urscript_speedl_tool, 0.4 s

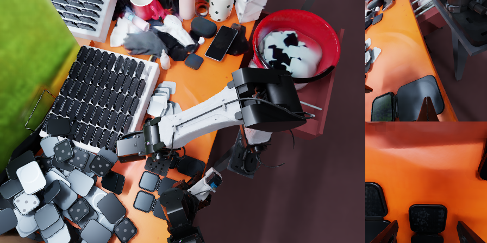R -57 741 115, -1 100 0, 35 0 94, 77. L 45 738 58, 28 59 76, 75 36 -56, 0. Camera 770, 0 96 29, 100 0 0

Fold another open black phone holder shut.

speedl(in_tool([-0.011, 0.007, 0.030, -0.02, -0.03, 0.00]), a=5) # right
rq_move(47) # right
speedl(in_tool([-0.011, 0.009, 0.005, 0.00, 0.00, -0.01]), a=5) # left
rq_move(255) # left
